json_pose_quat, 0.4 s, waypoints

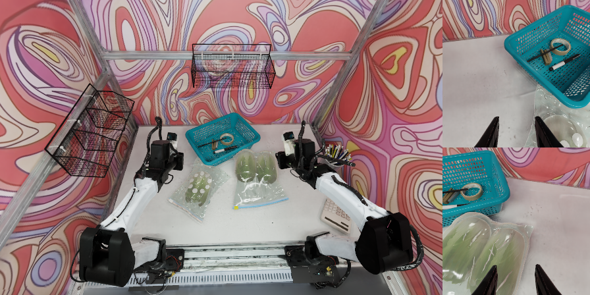R 371 -225 180, 78 15 -60, 19 -98 1, 37. L 367 242 190, 79 -13 -60, -17 -99 0, 37. Camera -141 67 862, 63 -2 -77, -3 -100 1
{"right": {"position": [0.371, -0.225, 0.180], "rotation": [0.038, -0.891, -0.090, -0.443], "gripper": 0.037}, "left": {"position": [0.367, 0.242, 0.190], "rotation": [0.037, 0.890, -0.075, 0.448], "gripper": 0.037}}

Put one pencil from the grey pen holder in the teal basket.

{"right": {"position": [0.368, -0.224, 0.187], "rotation": [0.044, -0.886, -0.096, -0.451], "gripper": 0.038}, "left": {"position": [0.366, 0.241, 0.190], "rotation": [0.037, 0.889, -0.076, 0.449]}}
